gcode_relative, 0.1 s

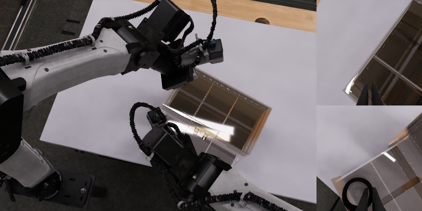R 146 -27 39, 40 32 -86, 62 -79 0, 7. L 313 -63 119, 19 -59 -79, -95 -30 -1, 6. Camera 14 -40 709, 33 7 -94, 20 -98 0

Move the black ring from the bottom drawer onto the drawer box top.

T1 G91 G1 X0.4 Y-1.1 Z26.1 A0.5 B-0.2 C0.0 S0.0
T2 G91 G1 X0.0 Y0.0 Z0.0 A0.0 B0.0 C0.0 S6.2
